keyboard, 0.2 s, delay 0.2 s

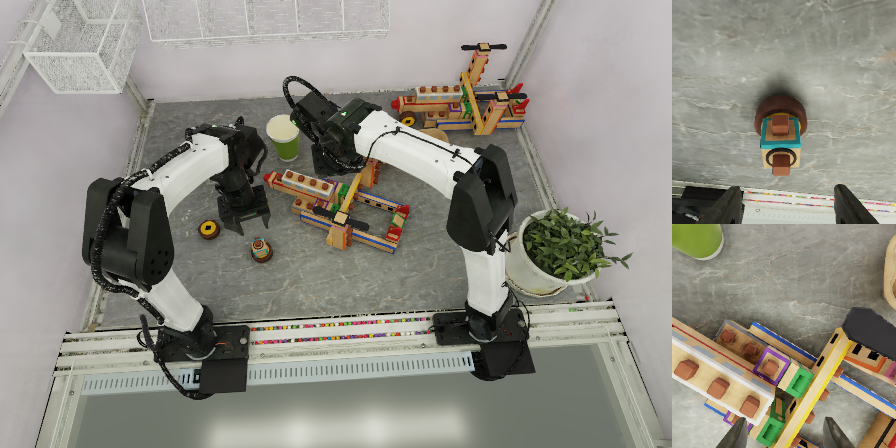R -13 681 511, -5 91 41, 99 -1 15, 45. L -204 742 388, 9 98 -20, 95 -2 30, 53. Camera 844, -2 88 47, 100 2 0

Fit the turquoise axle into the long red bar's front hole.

-
